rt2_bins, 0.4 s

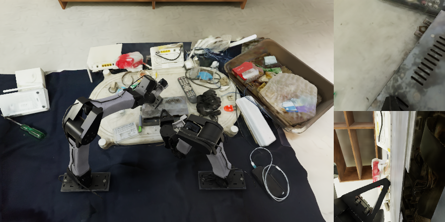R 324 -50 60, 97 14 -18, -18 -2 -98, 14. L 406 -21 58, 42 -44 -79, -73 -68 0, 0. Camera -115 -49 916, 46 -1 -89, -1 -100 1

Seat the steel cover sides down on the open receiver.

0 112 125 131 129 129 128 214 128 127 129 128 128 128 255
